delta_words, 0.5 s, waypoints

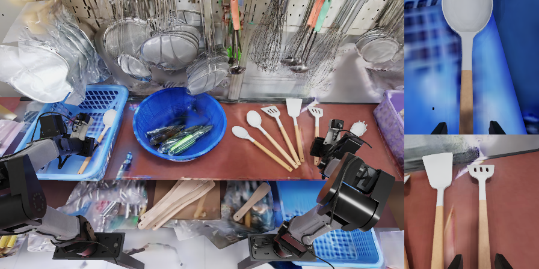R 472 748 483, 21 52 83, 97 -1 -24, 32. L -411 769 471, 15 80 58, 97 -1 -24, 40. Camera 825, 1 83 56, 100 -2 0

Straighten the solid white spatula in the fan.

R left 49 down 19 away 23 tipnear 19 ccw 9 tipleft 4 close 1 L right 0 tipaway 0 close 1
